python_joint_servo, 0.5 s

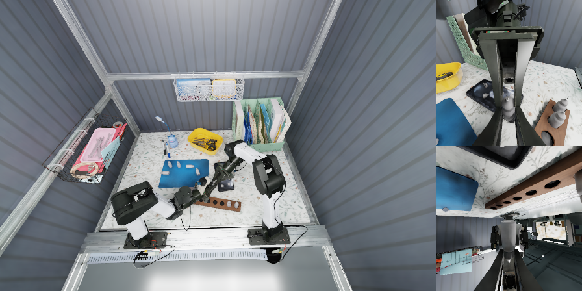R joints 24 115 87 -80 -55 71, 244 -46 136, -49 69 -53, -83 -56 3, 15. L joints -55 102 21 71 0 1, 237 -37 111, 57 -81 -15, -82 -57 1, 20. Camera -130 -60 892, 63 -1 -77, -3 -100 -1
right.servo_j([0.414, 2.001, 1.511, -1.388, -0.968, 1.233])
right.gripper.move(0.015)
left.servo_j([-0.961, 1.778, 0.375, 1.241, 0.003, 0.016])
left.gripper.move(0.020)

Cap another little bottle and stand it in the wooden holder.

right.servo_j([0.408, 2.000, 1.510, -1.383, -0.947, 1.231])
right.gripper.move(0.028)
left.servo_j([-0.965, 1.784, 0.377, 1.257, -0.006, 0.016])
left.gripper.move(0.015)
